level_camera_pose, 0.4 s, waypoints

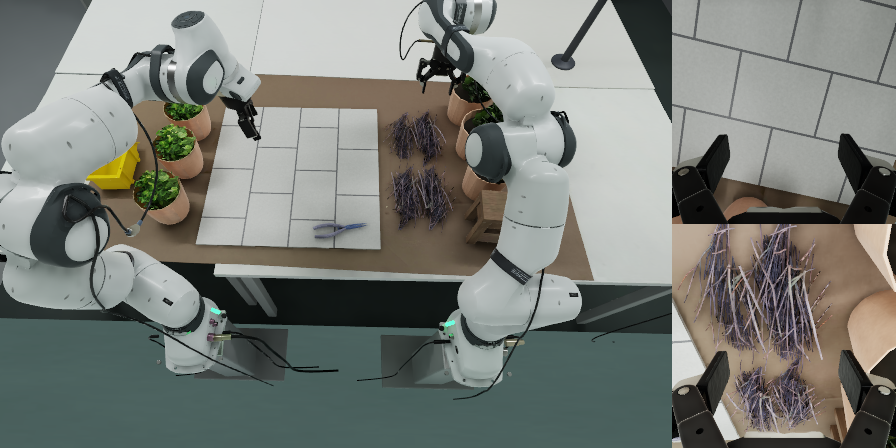R 315 864 905, -2 98 -21, 99 0 -12, 81. L -228 805 713, 20 98 5, 20 1 -98, 87. Camera 1036, 0 89 45, 100 0 0
R579716476498598479599500488081 L443701428520598505520501402087

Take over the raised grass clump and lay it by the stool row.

done
